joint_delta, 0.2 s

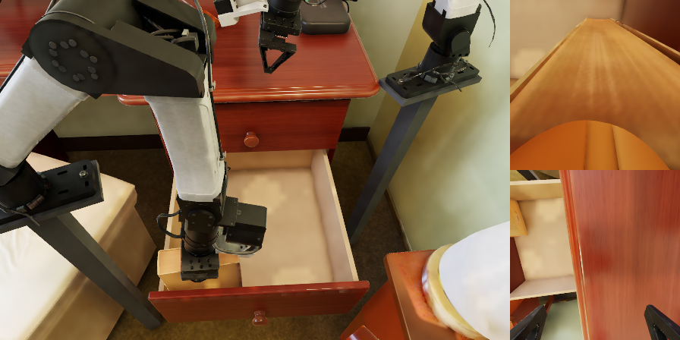R joints 74 99 72 -51 7 7, 118 -65 499, 17 15 -97, 90 -42 9, 94. L joints -117 140 51 -11 2 -12, -114 189 222, 6 18 -98, -97 26 -1, 65. Camera -391 180 842, 57 -24 -79, -39 -92 0

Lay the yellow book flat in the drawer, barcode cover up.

R500500500500500500501 L496500499501502496460
